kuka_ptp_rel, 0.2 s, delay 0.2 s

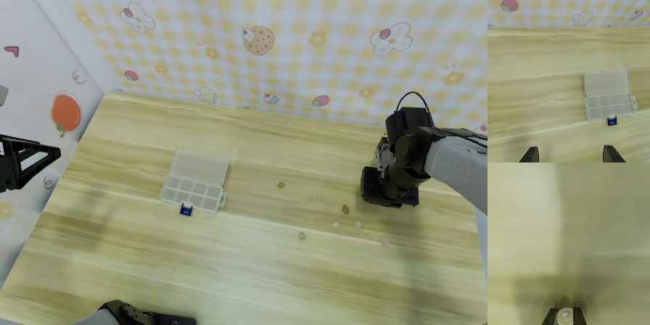R joints 1 105 63 -48 0 7, 311 -225 13, 0 0 -100, -10 -100 0, 13. L joints 52 85 85 -81 44 57, 260 371 253, 62 -33 -71, -25 -94 22, 49. Camera 101 11 615, 41 10 -91, 11 -99 -6

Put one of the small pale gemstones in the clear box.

R: PTP_REL {A1 5.71, A2 -1.64, A3 2.57, A4 -3.21, A5 -0.55, A6 5.04}
R: GRIP(0.0)
L: PTP_REL {A1 0.00, A2 0.00, A3 0.00, A4 0.00, A5 -0.05, A6 0.00}
L: GRIP(48.4)
